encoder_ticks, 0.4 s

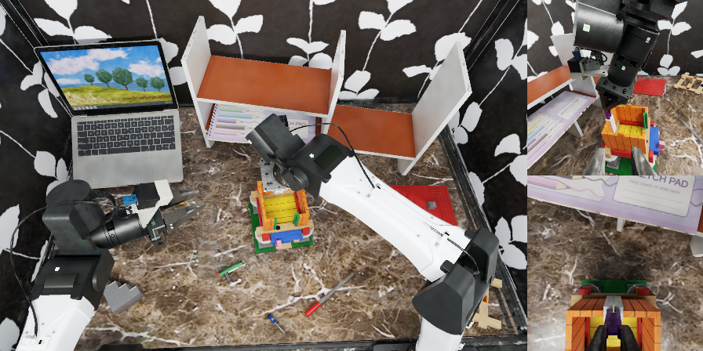R joints 44 113 109 -61 17 33, 377 -14 201, 50 6 -86, 12 -99 0, 13. L joints -2 57 42 -3 64 26, 266 149 301, 40 -91 -12, -91 -38 -16, 23. Camera 22 40 818, 49 -2 -87, -3 -100 1
2545,3331,3292,1355,2242,2421,13,2029,2694,2525,2018,2775,2340,23

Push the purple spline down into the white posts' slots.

2545,3331,3285,1359,2246,2420,0,2029,2694,2525,2018,2775,2340,23
